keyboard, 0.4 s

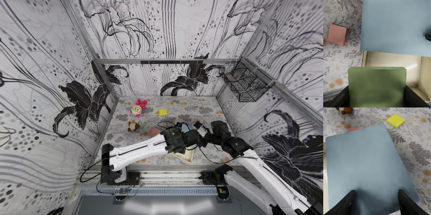R 216 619 273, -54 69 47, 66 0 75, 66. L 72 580 202, 9 94 34, 95 2 -30, 75. Camera 799, 0 77 64, 100 0 0

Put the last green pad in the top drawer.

R> d1 w1 L> d25 f42 s7 k2 e4 j1 x12
